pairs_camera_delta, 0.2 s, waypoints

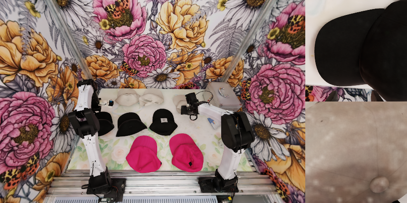R 267 80 908, 4 19 98, 100 8 -6, 71. L -388 75 838, -8 72 69, 21 69 -69, 39. Camera 795, 0 -64 -76

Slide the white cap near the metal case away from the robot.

R: position x=+6 y=-22 z=+15 rotation rx=+0.1 ry=+2.7 rz=+2.4 | L: position x=+1 y=+2 z=-2 rotation rx=-0.8 ry=+0.2 rz=-0.3 grip=+1
